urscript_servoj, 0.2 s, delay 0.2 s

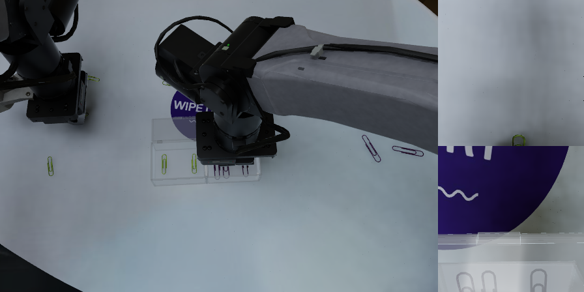R joints 50 118 86 -57 0 49, 247 -14 21, 0 1 -100, 1 -100 -1, 0. L joints -14 111 74 -54 1 -105, 332 232 14, -3 1 -100, 100 3 -3, 21. Camera 55 18 567, 36 -2 -93, -4 -100 0
servoj([0.8644, 2.0620, 1.5059, -0.9968, 0.0079, 0.8556]) # right
rq_move(255) # right
servoj([-0.2432, 1.9456, 1.2998, -0.9477, 0.0132, -1.8394]) # left
rq_move(196) # left

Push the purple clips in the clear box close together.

servoj([0.8629, 2.0748, 1.5062, -1.0052, 0.0128, 0.8468]) # right
servoj([-0.2443, 1.9576, 1.3002, -0.9166, 0.0147, -1.8235]) # left
rq_move(195) # left
